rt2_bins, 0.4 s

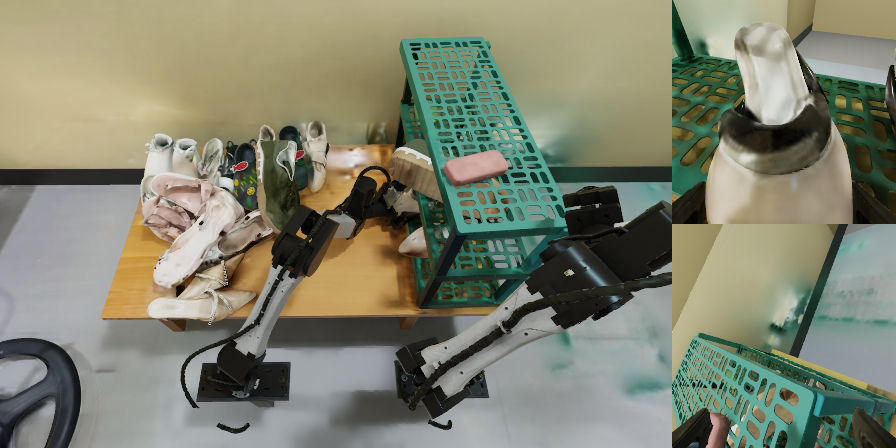R 162 -391 461, 74 -50 -45, -65 -36 -67, 93. L 484 -207 44, 31 -92 -25, -95 -32 2, 88. Camera -149 26 953, 53 -1 -85, -1 -100 1

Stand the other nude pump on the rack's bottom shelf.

0 128 128 128 128 128 128 0 128 128 128 128 128 128 123
